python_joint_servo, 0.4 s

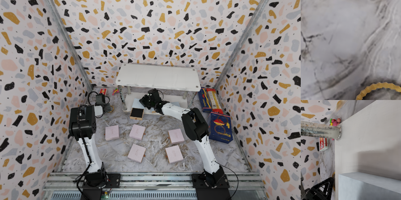R joints 36 136 102 2 -10 67, 510 107 111, 58 65 -50, -9 -55 -83, 1. L joints 8 121 70 1 -6 -6, 505 397 20, 62 20 -76, 30 -95 -1, 48. Camera -117 52 870, 64 -2 -77, -1 -100 2
right.servo_j([0.628, 2.367, 1.788, 0.043, -0.182, 1.161])
right.gripper.move(0.001)
left.servo_j([0.147, 2.107, 1.223, 0.023, -0.112, -0.104])
left.gripper.move(0.048)

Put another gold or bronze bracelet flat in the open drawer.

right.servo_j([0.626, 2.393, 1.777, 0.004, -0.180, 1.163])
right.gripper.move(0.003)
left.servo_j([0.149, 2.112, 1.207, 0.021, -0.092, -0.103])
left.gripper.move(0.000)
